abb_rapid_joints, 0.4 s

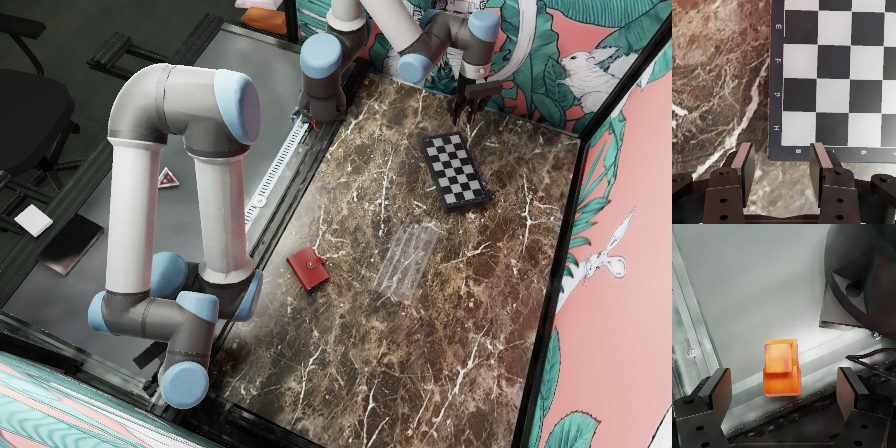R joints -311 -120 154 -110 -116 -227, 75 -510 73, -48 7 -87, 33 94 -10, 61. L joints -127 -91 132 -140 -99 44, 430 428 104, 13 -16 -98, -77 -64 1, 34. Camera 488 -523 1135, -20 42 -89, 90 44 0
T_ROB_R: MoveAbsJ [-310.7,-119.9,154.0,-109.6,-115.7,-227.3], vmax, fine, tool0;
T_ROB_R: g_MoveTo 61.1;
T_ROB_L: MoveAbsJ [-126.7,-90.6,132.2,-139.8,-98.5,44.1], vmax, fine, tool0;
T_ROB_L: g_MoveTo 33.8;

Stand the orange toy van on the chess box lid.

T_ROB_R: MoveAbsJ [-313.3,-116.7,158.6,-119.2,-116.7,-231.9], vmax, fine, tool0;
T_ROB_R: g_MoveTo 46.0;
T_ROB_L: g_MoveTo 34.0;
